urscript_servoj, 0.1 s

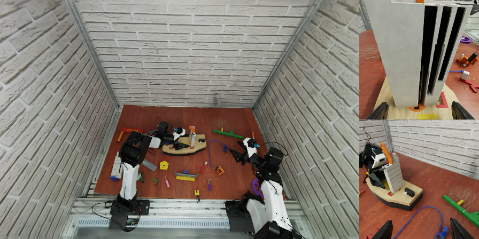R joints -23 44 24 -4 -61 -23, 266 -257 209, 75 63 -22, 65 -76 1, 70. L joints -21 123 62 30 67 27, 370 -3 85, -2 -98 -20, -100 1 4, 76. Camera -107 56 915, 62 -1 -79, 1 -100 2
servoj([-0.3958, 0.7765, 0.4130, -0.0740, -1.0592, -0.4008]) # right
rq_move(63) # right
servoj([-0.3625, 2.1448, 1.0859, 0.5154, 1.1653, 0.4723]) # left
rq_move(45) # left

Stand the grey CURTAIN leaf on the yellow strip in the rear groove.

rq_move(66) # right
servoj([-0.3014, 1.9854, 0.9691, 0.2472, 1.1490, 0.6202]) # left
rq_move(155) # left
